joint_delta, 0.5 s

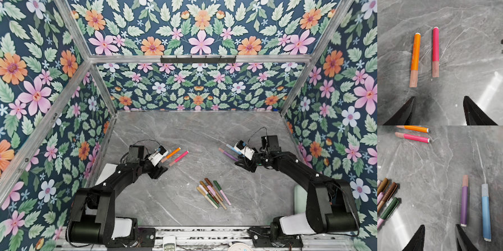R joints 3 83 45 -22 -36 -45, 317 -188 104, 35 61 -71, 85 -52 -2, 42. L joints -4 79 34 -10 31 35, 305 197 81, 45 -54 -71, -76 -65 2, 59. Camera -113 57 903, 64 1 -77, 0 -100 -1

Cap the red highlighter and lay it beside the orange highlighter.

done
